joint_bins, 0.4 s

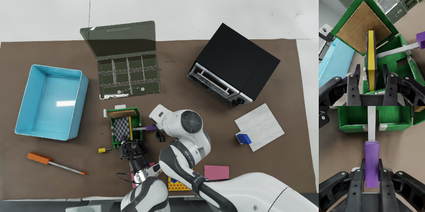R joints 6 20 32 -117 8 145 -62, 474 27 40, -3 32 -95, 100 6 -1, 23. L joints -14 6 -47 -144 85 107 -98, 431 152 76, 82 43 -36, 5 -70 -71, 45. Camera 458 19 877, 14 -1 -99, -1 -100 1

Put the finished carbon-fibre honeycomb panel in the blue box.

128 128 128 128 128 128 128 0 128 128 128 128 128 128 128 11
